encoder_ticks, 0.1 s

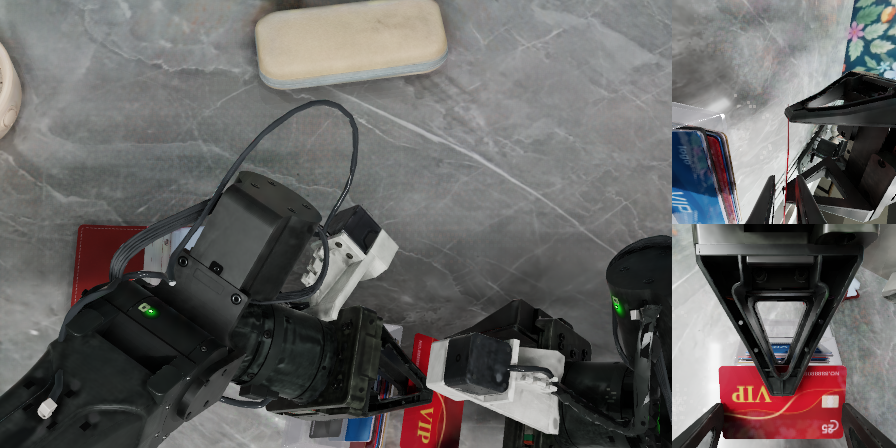R joints 21 81 37 -10 -41 -42, 257 -94 89, 18 77 -61, 97 -23 -1, 84. L joints -38 110 70 -19 47 -41, 265 -58 96, -18 -79 -58, -11 -57 81, 16. Camera 156 1 752, 34 -2 -94, -6 -100 0
2285,2968,2473,1935,1578,1567,84,1616,3300,2848,1831,2587,1587,16

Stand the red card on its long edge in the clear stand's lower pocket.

2285,2968,2473,1935,1578,1567,79,1615,3297,2853,1826,2587,1585,13
